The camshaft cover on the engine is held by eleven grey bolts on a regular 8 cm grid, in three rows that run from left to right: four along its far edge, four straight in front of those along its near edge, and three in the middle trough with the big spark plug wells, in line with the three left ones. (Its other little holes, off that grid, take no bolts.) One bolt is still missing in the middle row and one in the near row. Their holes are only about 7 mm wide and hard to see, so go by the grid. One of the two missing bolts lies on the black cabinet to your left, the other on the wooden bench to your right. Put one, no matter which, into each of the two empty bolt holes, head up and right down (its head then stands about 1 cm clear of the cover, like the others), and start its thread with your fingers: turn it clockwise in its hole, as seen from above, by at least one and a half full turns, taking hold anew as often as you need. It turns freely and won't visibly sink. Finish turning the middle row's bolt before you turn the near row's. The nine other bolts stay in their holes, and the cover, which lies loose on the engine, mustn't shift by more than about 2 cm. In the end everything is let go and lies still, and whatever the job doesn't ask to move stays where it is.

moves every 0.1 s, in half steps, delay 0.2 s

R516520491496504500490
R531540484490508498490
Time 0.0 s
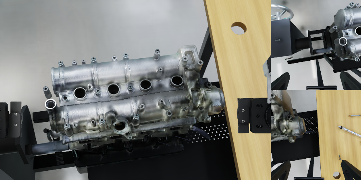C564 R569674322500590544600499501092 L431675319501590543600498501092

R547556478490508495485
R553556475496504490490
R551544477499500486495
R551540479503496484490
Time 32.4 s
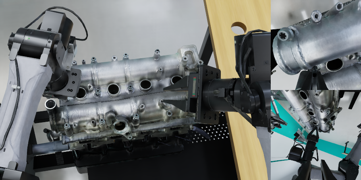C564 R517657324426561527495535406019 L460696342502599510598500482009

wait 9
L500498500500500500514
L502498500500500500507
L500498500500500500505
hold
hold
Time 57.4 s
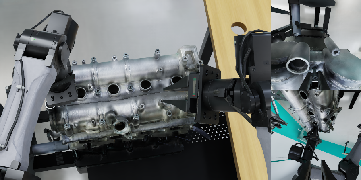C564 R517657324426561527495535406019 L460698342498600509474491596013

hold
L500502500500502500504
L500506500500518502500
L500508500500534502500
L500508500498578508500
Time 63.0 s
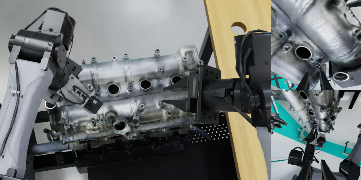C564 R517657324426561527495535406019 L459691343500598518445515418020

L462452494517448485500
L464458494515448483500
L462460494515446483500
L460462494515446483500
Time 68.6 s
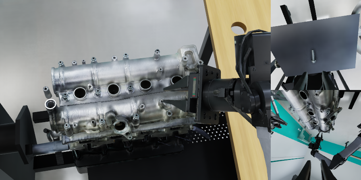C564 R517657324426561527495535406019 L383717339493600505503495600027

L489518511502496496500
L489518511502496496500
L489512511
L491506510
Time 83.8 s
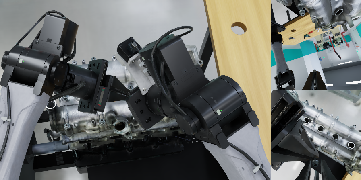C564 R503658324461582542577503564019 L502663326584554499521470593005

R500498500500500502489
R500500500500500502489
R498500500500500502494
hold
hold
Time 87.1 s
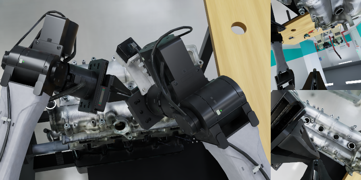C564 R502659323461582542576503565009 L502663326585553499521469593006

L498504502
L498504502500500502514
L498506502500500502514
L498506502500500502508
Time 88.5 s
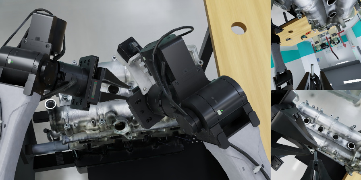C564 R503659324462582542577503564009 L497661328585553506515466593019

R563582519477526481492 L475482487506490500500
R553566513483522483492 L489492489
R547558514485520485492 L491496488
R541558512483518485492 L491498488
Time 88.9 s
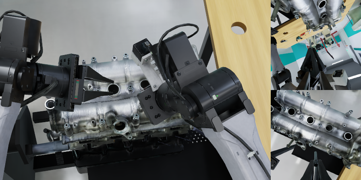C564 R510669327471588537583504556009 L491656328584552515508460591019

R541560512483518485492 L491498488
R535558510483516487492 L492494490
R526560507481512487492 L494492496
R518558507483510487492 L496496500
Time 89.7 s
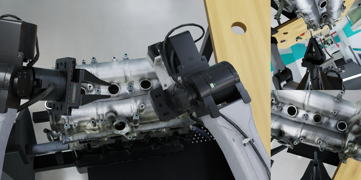C564 R519679330483594531589501545009 L490655326584552516507460591019

R514550505485506489492
R514546503486506491492
R512540503488506493492
R510536502490504493492
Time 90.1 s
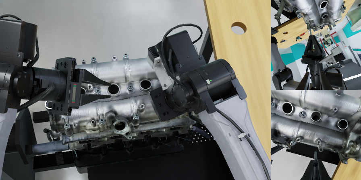C564 R520682330485595528590501544009 L490655326584552516507460592019

R508534500490504493492
R508532500490504493492
R508532500490504493492
R506528500492504494492
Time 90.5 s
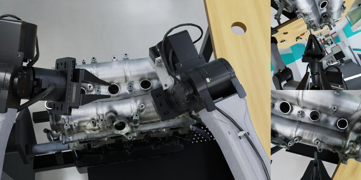C564 R520682330486595527590501544009 L490655326584552516507460592019

R506520500494502494492
R504506500
hold
hold
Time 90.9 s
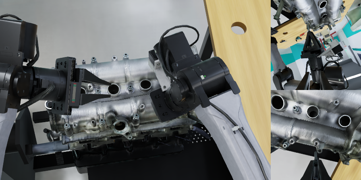C564 R521686330489597524591500542009 L490655326584552517507460591019

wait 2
R506502500498502500492
R510506500
R514508499496504498492
R510510496
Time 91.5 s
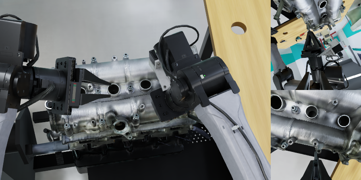C564 R521687331489597524591500542009 L490655326584552517507460591019

R504514496
R502520494492500498492
R502516496494500498492
R502512496
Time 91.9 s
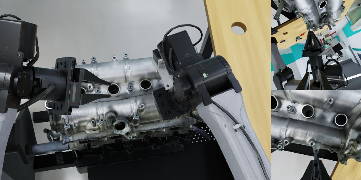C564 R523687331490597523592500540009 L490655326584552517507460591019

R500510496
R500508494
R500506496
R500508496
R500506496
R500504496
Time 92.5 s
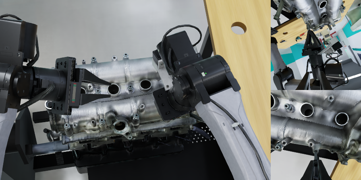C564 R523688331491597522592500540009 L490655326584552517507460591019

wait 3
R498504500498496498492
R498508500498490498492
R498510500496490496492
R498510498496492498492
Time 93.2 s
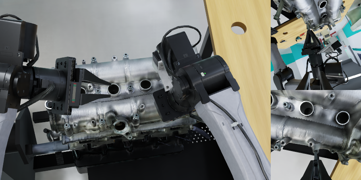C564 R523689331491597521592500540009 L490655326584552517507460591019

R500510496498494498492
R502506492498494498492
R502504490498494498492
R504498490
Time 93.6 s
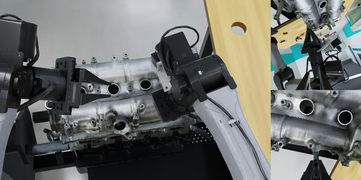C564 R523691330492598519591499541009 L490655326584552517507460591019

R503498486
R505498484
R505496484
R503494486498494500492
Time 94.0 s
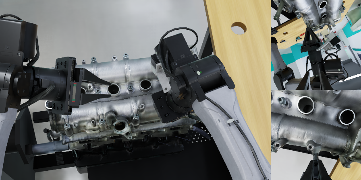C564 R523693330493598518591499542009 L490655326584552517507460591019

R502494492
R500496496
R498498498498496498492
R496502502
R494504506496496498492
R496504506496496498492
R496504504496496498492
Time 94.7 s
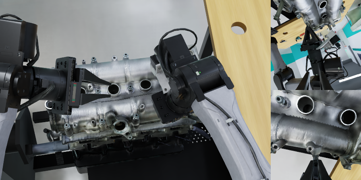C564 R523693331493598518591499542009 L490655326584552517507460591019

R496504502
R496504502
R496504502
R496502502
R496502502
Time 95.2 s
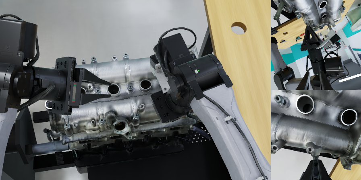C564 R523694331493598517591499542009 L490655326584552517507460591019

hold
hold
hold
hold
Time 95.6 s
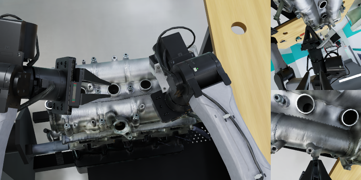C564 R523694331494599515590499543009 L490655326584552517507460591019

R498500502500500500514
R498498502500500502507
R500498502500500502505
R500490500
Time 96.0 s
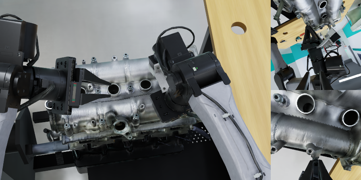C564 R523695331494599514590499543014 L490655326584552517507460591019

R500486498
R500486498
R500486498
R504492496496502498500
R506498492486502495500
R505504490484502493500
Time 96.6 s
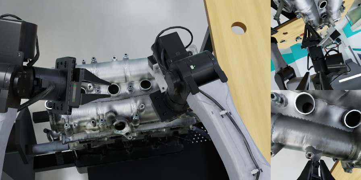C564 R523696331495599513590499544016 L490655326584552517507460591019

R507518486480502491500
R509526480480502491500
R509520482484502493500
R507516484488502495500
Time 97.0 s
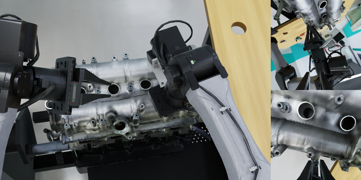C564 R522693333494599514590499544016 L490655326584552517507460591019

R507516486488502495500
R505514488490502496500
R506512492492502496500
R504506496
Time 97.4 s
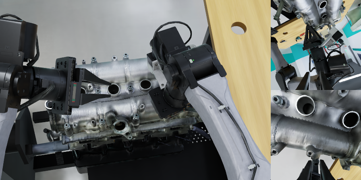C564 R523694332496599510590499544016 L490655326584552517507460591019

R502504498
hold
hold
hold
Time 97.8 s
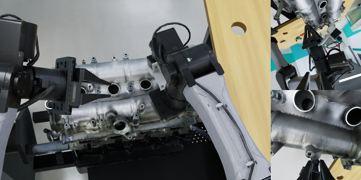C564 R523695331497600507590499544016 L490655326584552517507460591019

R502500500
hold
R502500500500500500492
R502500500500500500492
hold
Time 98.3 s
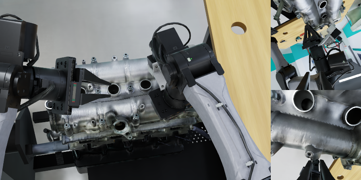C564 R523695331497600507590500543014 L490655326584552517507460591019

hold
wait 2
R500506500500516502500
R500510500498532502500
R500508500496578506500
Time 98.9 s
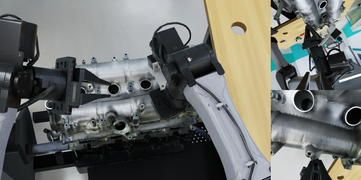C564 R523695331497600507591500542009 L490655326584552517507460591019

R500508500496616510500
R500508500495644512500
R500510500495658514500
R498508500495666514500
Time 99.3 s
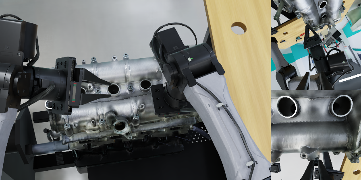C564 R523695331497600507599502516009 L490655326584552517507460591019

R498508500495670514500
R498508502495672516500
R498508502495672516500
R496506504497642512500
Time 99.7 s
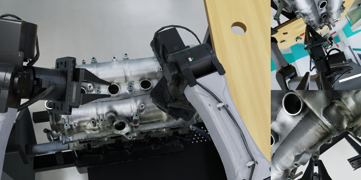C564 R523695331497600507575507435009 L490655326584552517507460591019

R496502504496610510500
R496502504498570506510
R496502504500540504510
R498502502500520502506
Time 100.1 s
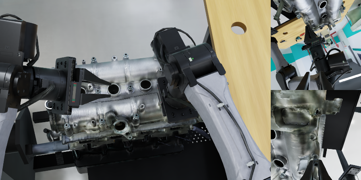C564 R524695331496600507519507402011 L490655326584552517507460591019

R498502504500510502500
R498502504
R498502504
R498502504504456496500
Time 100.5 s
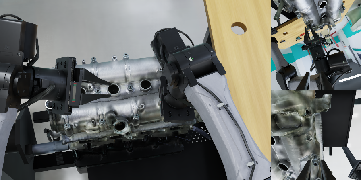C564 R523695331496600506507507400018 L490655326584552517507460591019

R498502504506410492500
R498502504507370488500
R498502504507350488500
R498502504507338486500
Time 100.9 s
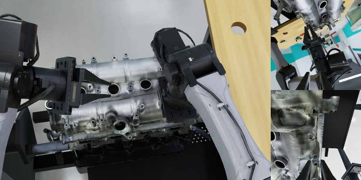C564 R523695331496600506526507404018 L490655326584552517507460591019

R498502504507334486500
R496502506509330486500
R496502506509330488500
R496500506509328488500
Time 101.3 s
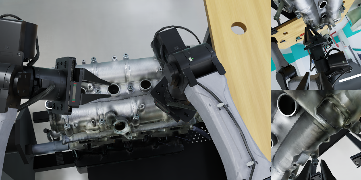C564 R523695330497600506583506445018 L490655326584552517507460591019

R496500506509328488500
R496500506509328488500
R496500504509328488500
R496500504509330488500
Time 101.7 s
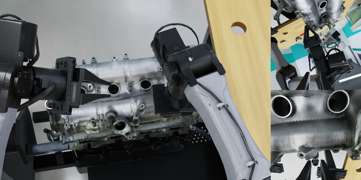C564 R524695330497600506598502520018 L490655326584552517507460591019

R496500504509330488500
R496502504509328486500
R496500504509328486500
R496502504509328486500
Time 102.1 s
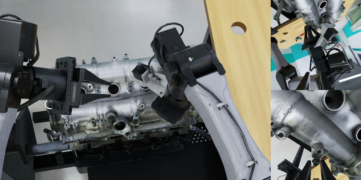C564 R524695330497600506555496583018 L490655326584552517507460591019

R494500504507328488500
R490502502507328490500
R486502501505326490500
R482502499504370496500
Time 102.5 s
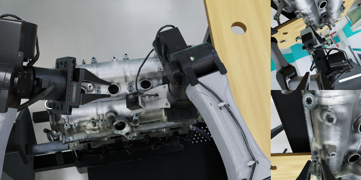C564 R527695331500600507481493598018 L490655326584552517507460591019

R484502499502416500500
R484502499502452502500
R486502499500472504500
R486502499500482504500
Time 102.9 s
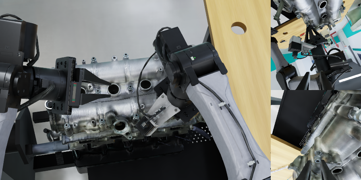C564 R527695332499600508433494574018 L490655326584552517507460591019

R486502499500486504500
R488502499500490504500
R488502499500494504500
R490502498
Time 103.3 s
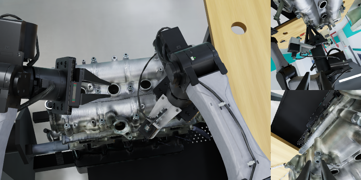C564 R526695332499600508426494567018 L490655326584552517507460591019

R490502496
R490502496
R490502496
R490502496
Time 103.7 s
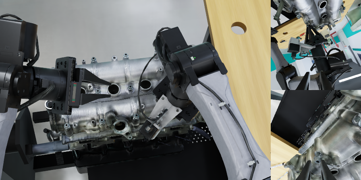C564 R526695332499600508425494565018 L490655326584552517507460591019

R490502496
R492502494
R490486495508500508500
R490470493517500511500
R490472495513544515500
R490472498509588522500
R498476500501628524500
R504480500497650524500
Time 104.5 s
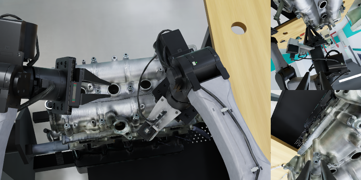C564 R525694331495599511430489570018 L490655326584552517507460591019

R506480498495660524500
R506480498495666524500
R508480500495668524500
R510480502495670522500
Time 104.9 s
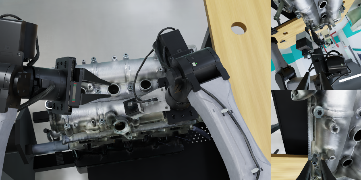C564 R523694330494599511487488599018 L490655326584552517507460591019

R514480503501628514500
R516480505504584508500
R518482507506554504500
R518482505506534500500
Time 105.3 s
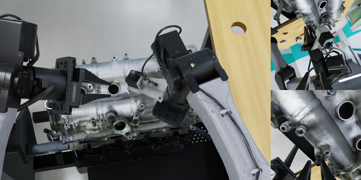C564 R522694329492599510546495589018 L490655326584552517507460591019

R518482503506524498500
R520482503508518498500
R518482501508512498500
R514484501506506498500
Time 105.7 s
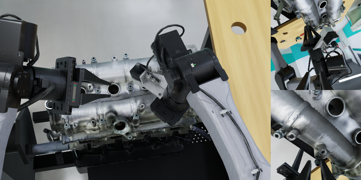C564 R522694330492599511562496578018 L490655326584552517507460591019

R512490501
R508498502
R504500502
hold
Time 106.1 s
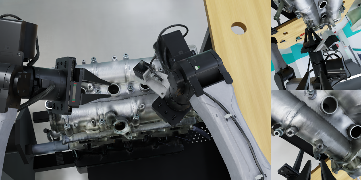C564 R523692330493599514565494575018 L490655326584552517507460591019

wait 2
R498506502
R498512502496498498500
R498518502494498496500
R498518500494498496500
R498524502492498496500
R498528502490498496500
R498528502490498496500
R496528502492498496500
R498526502492498496500
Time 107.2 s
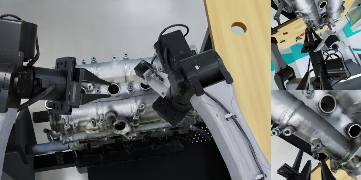C564 R524692330494599514566493575018 L490655326584552517507460591019

R498524502492500496500
R498526500492500496500
R498524502492498496500
R498522500492498496500
R498516500494498498500
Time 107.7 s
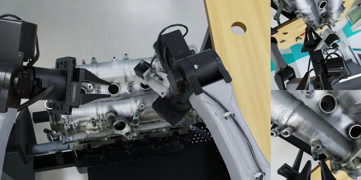C564 R524693330494599513566494575018 L490655326584552517507460591019

R500508498
hold
hold
hold
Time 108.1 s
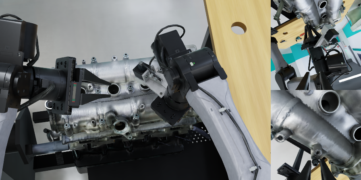C564 R523695331496599511566495575018 L490655326584552517507460591019

hold
hold
R498498500500500500490
R498498500500500500490
R496498498500500502495
